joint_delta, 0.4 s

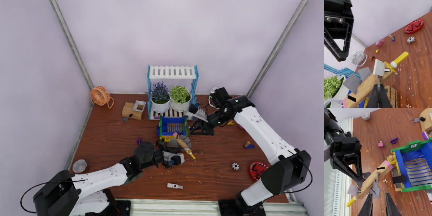R joints 20 92 91 -73 -46 -48, 265 -77 257, -7 74 -67, 96 -14 -25, 19. L joints -52 69 28 29 14 45, 202 -22 202, 39 -90 -20, -73 -17 -66, 3. Camera -115 58 882, 64 0 -77, 0 -100 0

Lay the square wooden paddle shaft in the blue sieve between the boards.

R534489444577507553501 L500500500500500500497
